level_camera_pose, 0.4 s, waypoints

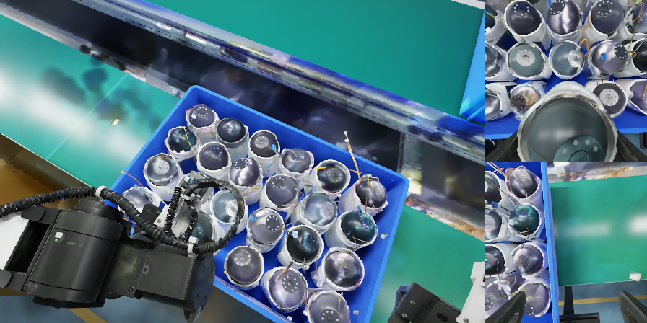R 287 465 -32, 25 89 38, 84 0 -54, 91. L -91 476 86, 25 90 36, 87 -4 -49, 82. Camera 735, 0 90 43, 100 0 0
R572616242525589538584500446091 L477619271525590536587496451082

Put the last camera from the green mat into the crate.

L477623271524591535587496451066
